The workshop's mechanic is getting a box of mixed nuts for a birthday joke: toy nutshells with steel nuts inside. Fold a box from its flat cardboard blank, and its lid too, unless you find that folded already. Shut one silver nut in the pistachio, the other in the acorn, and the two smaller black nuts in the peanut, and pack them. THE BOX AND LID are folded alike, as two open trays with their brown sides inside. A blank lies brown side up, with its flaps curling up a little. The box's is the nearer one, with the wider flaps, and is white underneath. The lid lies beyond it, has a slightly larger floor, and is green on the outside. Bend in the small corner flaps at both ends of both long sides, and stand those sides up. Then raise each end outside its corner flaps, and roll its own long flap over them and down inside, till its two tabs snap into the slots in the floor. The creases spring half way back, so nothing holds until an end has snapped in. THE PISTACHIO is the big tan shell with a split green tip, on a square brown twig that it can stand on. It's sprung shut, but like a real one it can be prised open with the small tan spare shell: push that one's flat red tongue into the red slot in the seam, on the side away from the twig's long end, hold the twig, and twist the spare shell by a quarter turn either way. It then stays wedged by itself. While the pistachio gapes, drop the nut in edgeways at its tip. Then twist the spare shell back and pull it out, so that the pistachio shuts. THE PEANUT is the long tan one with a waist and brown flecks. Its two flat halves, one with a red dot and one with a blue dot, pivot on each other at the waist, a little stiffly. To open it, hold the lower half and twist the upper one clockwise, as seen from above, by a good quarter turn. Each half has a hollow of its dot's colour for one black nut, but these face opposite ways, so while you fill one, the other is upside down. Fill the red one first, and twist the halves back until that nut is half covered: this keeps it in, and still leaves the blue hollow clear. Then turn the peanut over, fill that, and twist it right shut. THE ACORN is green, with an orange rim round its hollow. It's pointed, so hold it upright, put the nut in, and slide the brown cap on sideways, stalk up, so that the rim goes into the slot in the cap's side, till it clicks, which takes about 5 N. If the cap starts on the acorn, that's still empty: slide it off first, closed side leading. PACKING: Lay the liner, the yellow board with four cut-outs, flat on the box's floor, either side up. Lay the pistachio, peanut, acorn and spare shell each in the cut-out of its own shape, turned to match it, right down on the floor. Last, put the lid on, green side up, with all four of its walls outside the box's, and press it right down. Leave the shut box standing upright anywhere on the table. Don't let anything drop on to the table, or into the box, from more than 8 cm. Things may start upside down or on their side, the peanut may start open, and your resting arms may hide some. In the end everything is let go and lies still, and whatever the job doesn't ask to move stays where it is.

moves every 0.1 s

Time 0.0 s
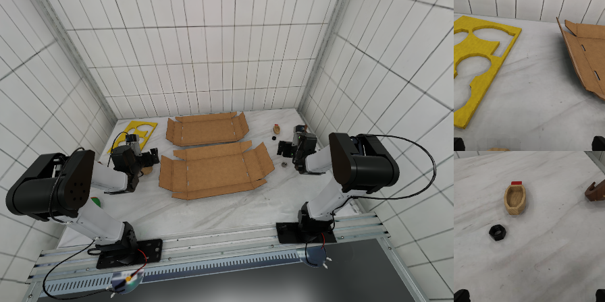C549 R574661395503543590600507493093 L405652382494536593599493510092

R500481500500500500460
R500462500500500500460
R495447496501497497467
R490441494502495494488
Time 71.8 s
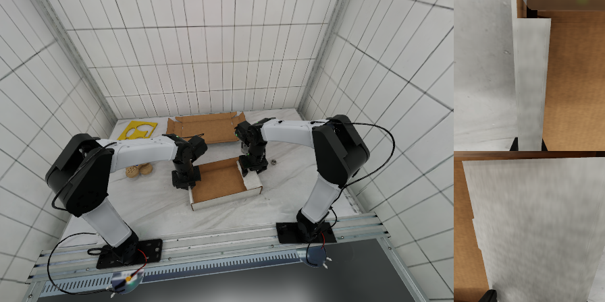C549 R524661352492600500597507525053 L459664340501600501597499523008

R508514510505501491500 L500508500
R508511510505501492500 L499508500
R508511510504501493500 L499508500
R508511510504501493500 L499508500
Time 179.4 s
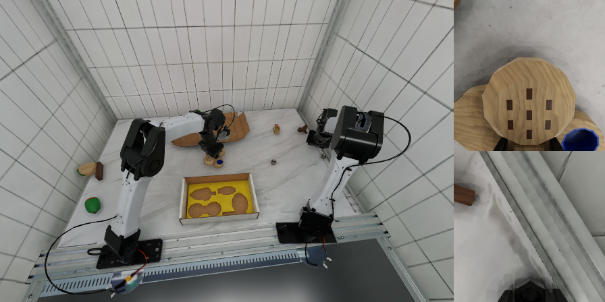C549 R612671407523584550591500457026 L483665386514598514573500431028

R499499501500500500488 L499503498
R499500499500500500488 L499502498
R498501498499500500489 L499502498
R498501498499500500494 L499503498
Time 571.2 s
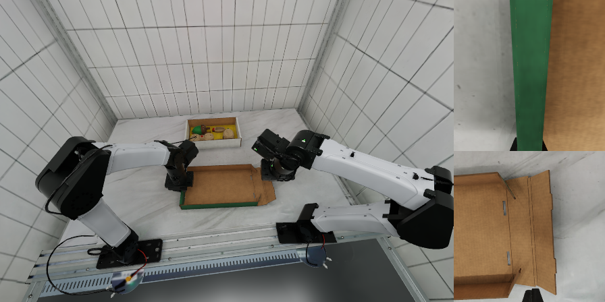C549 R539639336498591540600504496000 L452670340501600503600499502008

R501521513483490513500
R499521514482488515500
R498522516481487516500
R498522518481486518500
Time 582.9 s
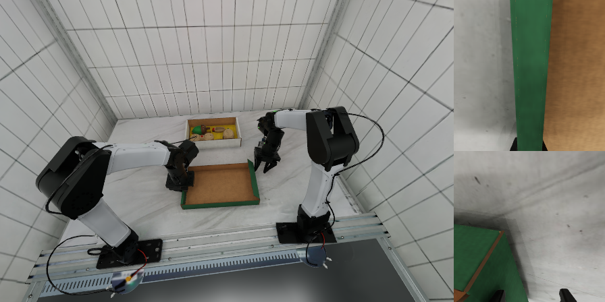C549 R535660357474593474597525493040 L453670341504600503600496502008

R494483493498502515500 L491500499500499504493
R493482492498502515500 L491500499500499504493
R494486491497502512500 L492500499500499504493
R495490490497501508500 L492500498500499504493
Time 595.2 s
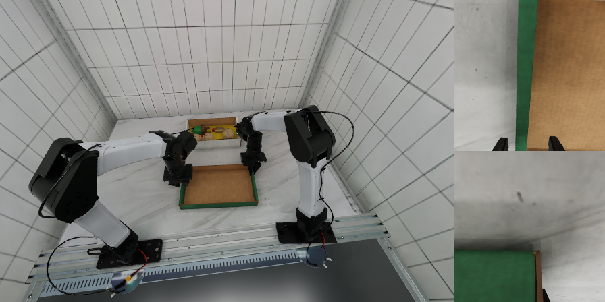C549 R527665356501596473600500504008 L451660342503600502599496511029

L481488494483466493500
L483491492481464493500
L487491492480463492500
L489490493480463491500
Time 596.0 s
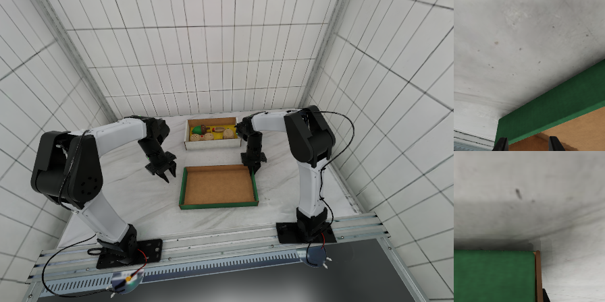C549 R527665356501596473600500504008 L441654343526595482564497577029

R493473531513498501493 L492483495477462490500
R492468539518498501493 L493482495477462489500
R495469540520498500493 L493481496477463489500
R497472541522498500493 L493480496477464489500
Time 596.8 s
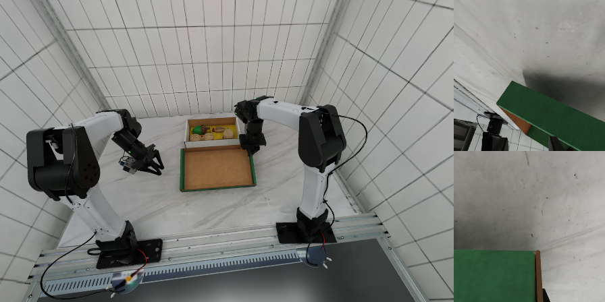C549 R525650373499600508600501508008 L435646345554583483504517598029

R493468541534499503493 L513499498487485492500
R493471534534499503493 L516505497488489494500
R493475528534499503493 L516508497489492495500
R492474527535500503493 L515509497491494496500
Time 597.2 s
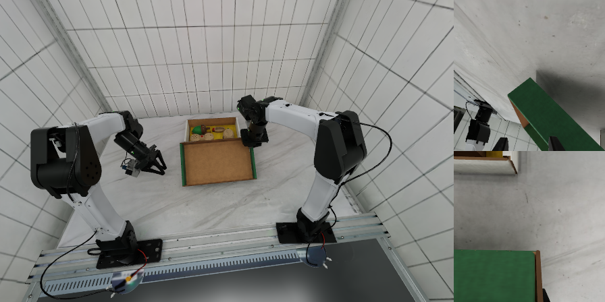C549 R525644377497594533599500511008 L438647346558579482495525597029

R492473519536501504493 L512506497493495496500
R492472511537502505493 L509505497494496496500
R492471504538502506493 L506503496495496497500
R492469501538503507493 L505502495495497497500
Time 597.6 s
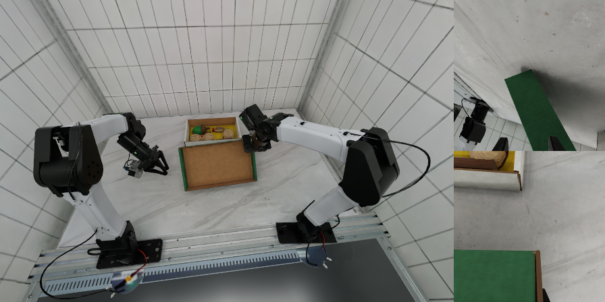C549 R526642372493582557599499515008 L440648347559579482493527596029

R494471499538505507493 L505501494495498497500
R496473497538506507493 L505500494496498497500
R498476495537507507493 L505500494496499497500
R500478492537507507493 L505500494496499497500
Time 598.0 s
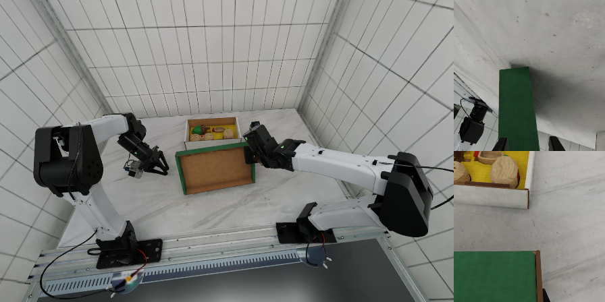C549 R525640365487560579599500517008 L440648347559579482492527596029

R501480490535507506493 L504500494496499497500
R503482489535508506493 L504500494496499497500
R504488496527508504493 L504499494496499497500
R505494502519509503493 L504500494496499497500
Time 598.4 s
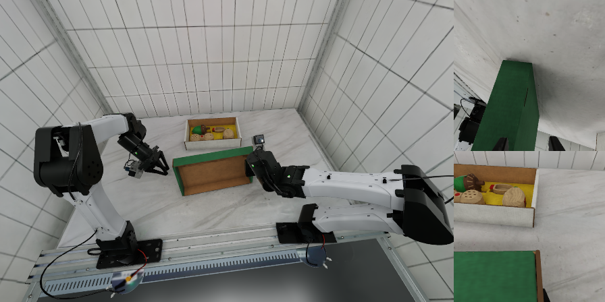C549 R524639359484536592598500517008 L440648347559579482492527596029

R504500506512508502493 L504500494496499497500
R504506506508507501493 L504500494496499497500
R503506506506506501493 L504500494496499497500
R502505504503504501493 L504500494496499497500
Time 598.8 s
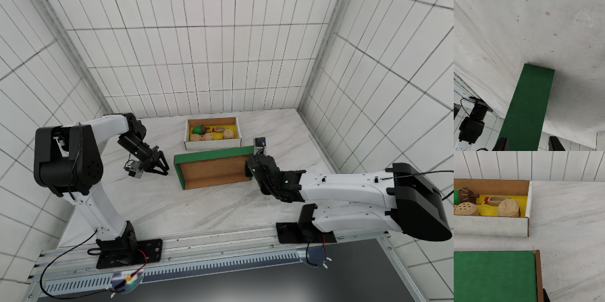C549 R525640361487528595599501513008 L440648346559578482492528596029

R502505503502503500493 L504500494496499497500
R502505502501503500493 L503499495497499498500
R501505502 L502499496497499498500
R501505502 L501499497
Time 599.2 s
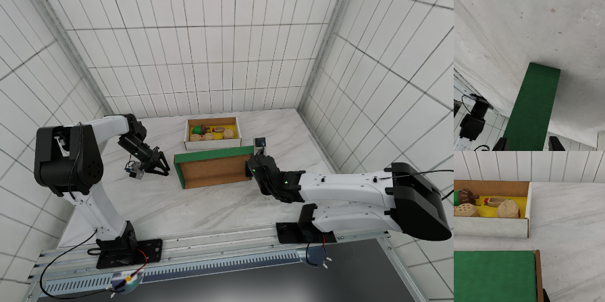C549 R525640361487528595599501513008 L441648346561577482492529595029

R502505502501503500493 L501499497
R502505502501503499493 L500499497
R502505502501503500493 L500499497
R502505502501503500493 L500498497
R502505502501503500493 L500498496
R502505502500503500493 L500498496
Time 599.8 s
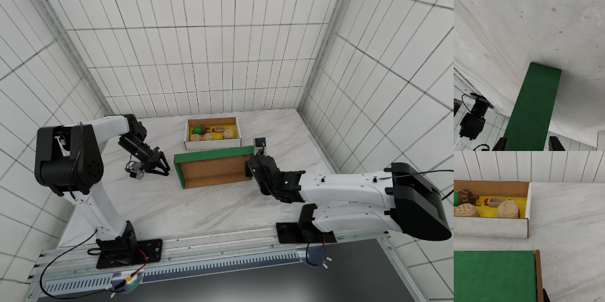C549 R525640361487527595599501513008 L441649346561577482492529595029

R502505502500503499493 L500498497
R501505502 L500499497
R501505502 L500498497
R501505502 L500498497
R501505502500503499493 L500498496
R501505502 L500498496
R501505502 L500498495
R501505502 L499498495497499500500
R502505502500503499493 L499498495497499500500
R502504502 L499497495
R501503501 L500497495
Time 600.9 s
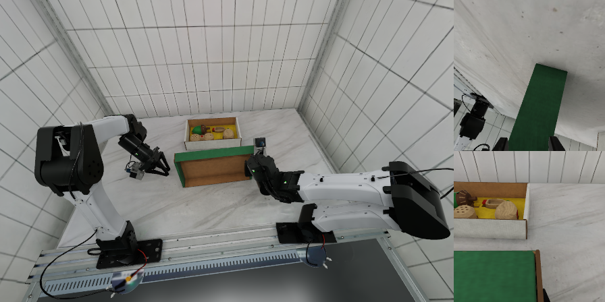C549 R525640361489527596599501511008 L441649346561577481492529595029

R501505501 L500497495
R501505500 L499497495
R501505500 L499497495
R500505500 L499497495
R501505500 L500497495
R501505500 L500497495
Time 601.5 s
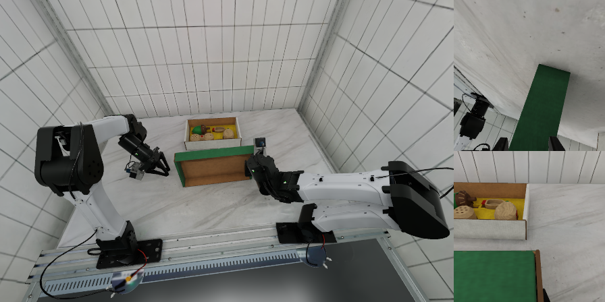C549 R525640361489526596599501511008 L441648346561577481492530595029

R501505500 L500498496
R501505500 L499498497
R501505500 L499498497
R501505500 L499498497
R500504500 L500498497
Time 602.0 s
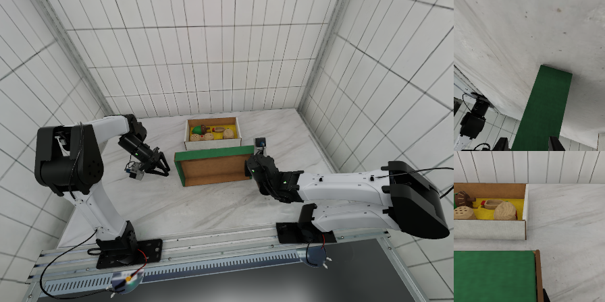C549 R525640361489526596599501511008 L441648345561577481492531595029

R501503500 L500498497
R500502500 L500498497
R500502500 L500498498
R500503500 L500498498
R500503500 L500498498
R500503499 L500498498
R499502499 L499498498
R500503499 L499499498
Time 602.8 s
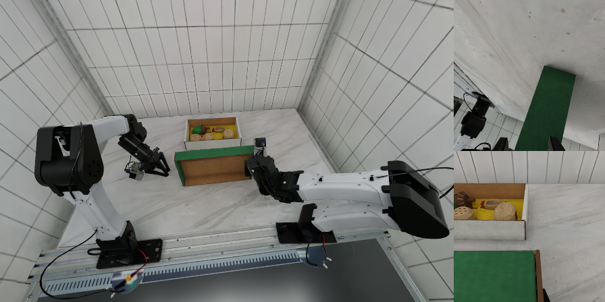C549 R525640362490526596599502510008 L441648345561576480492532595029

R500503500 L500499499
R500503500
R500503500
R500502499500499500526
R500502499500499500526
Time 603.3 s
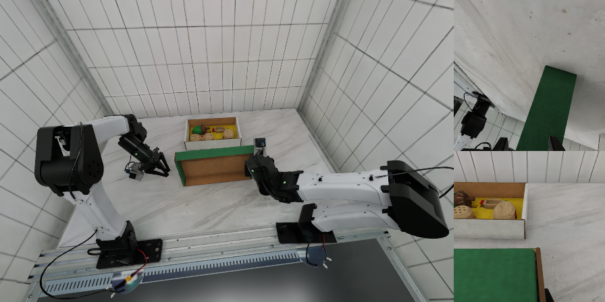C549 R526642361490528596599499510022 L441648345561576480492532594029

R499502499500499500520
R497492501502500504500
R495488502503500505500
R495488503503500506500
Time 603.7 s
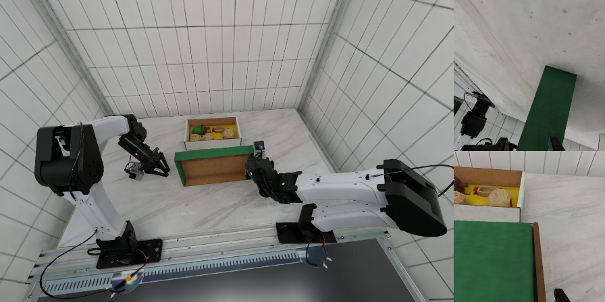C549 R527644361492531595599495510032 L441648345561576480492532594029

R495487503503500506500
R495486503504500506500
R494486503504500506500
R494485503504500507500
R494485503504500507500
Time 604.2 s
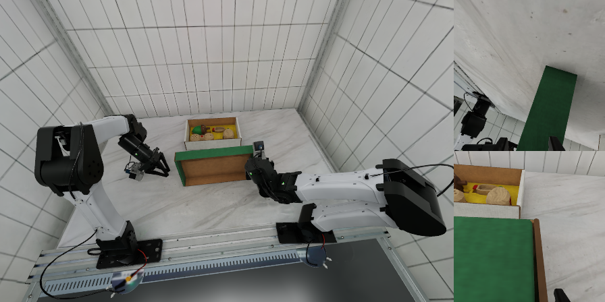C549 R527645361492531595599495510032 L441648345561576480492532594029

R494484503504500507500
R496481491504500507500
R497477479504500507500
R501473471504500507500
R508471471505503507500
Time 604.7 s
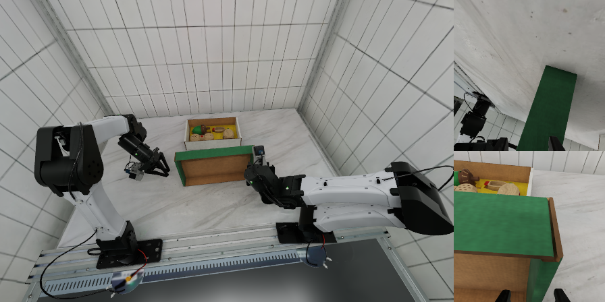C549 R526643353487531594599495515032 L441648345561576480492532594029

R525475483504505506500
R540479494504506506500
R551484503503506506500
R554491506501505504500
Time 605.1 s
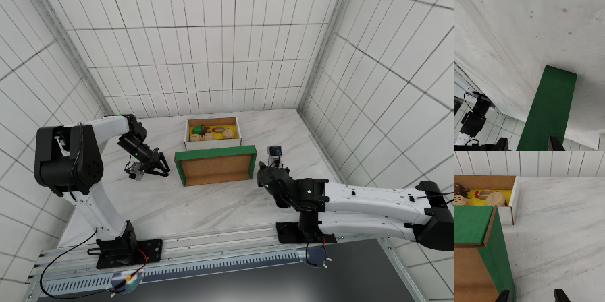C549 R538638350491528596600502509032 L441648345561576480492532594029

R535498505492507505500
R517500504484508509500
R501502504476511514500
R495497504474516522500
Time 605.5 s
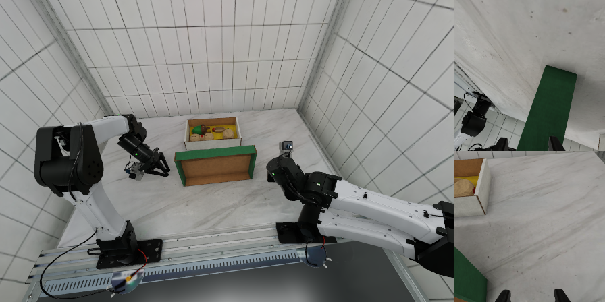C549 R546640352502545590600505495032 L441648345561576480492532594029

R494496504473520527500
R494499502473522528500
R495499501472523528500
R493499501472523528500
